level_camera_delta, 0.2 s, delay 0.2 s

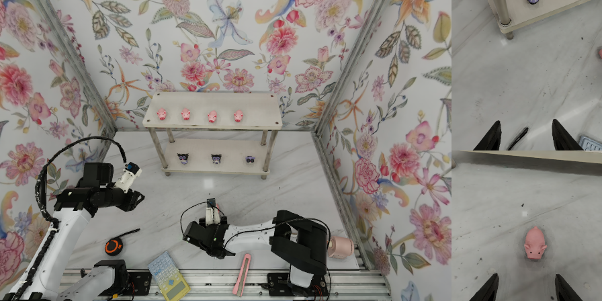R -48 826 342, -8 64 76, 99 0 10, 59. L -323 699 375, 25 83 50, 90 -1 -43, 55. Camera 876, 0 77 64, 100 0 0

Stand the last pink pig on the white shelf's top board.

R506503501508506500499 L500500500
